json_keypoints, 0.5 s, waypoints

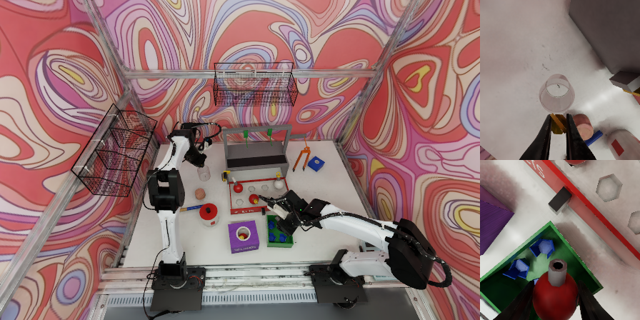R 188 -118 65, 22 24 -95, 74 -68 0, 50. L 478 259 125, 20 -16 -97, -60 -80 1, 18. Camera -140 69 891, 64 -1 -77, -2 -100 -1
{"right": {"points": [161.3, -146.1, 178.7, 162.4, -94.0, 65.1, 213.6, -141.2, 65.3]}, "left": {"points": [453.8, 278.2, 240.9, 466.5, 243.9, 125.1, 489.5, 274.8, 124.8]}}

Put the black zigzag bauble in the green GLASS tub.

{"right": {"points": [161.0, -147.6, 180.3, 163.5, -95.1, 67.3, 213.3, -140.9, 67.4]}, "left": {"points": [463.7, 274.3, 214.9, 477.1, 240.5, 99.1, 498.8, 269.8, 98.8]}}
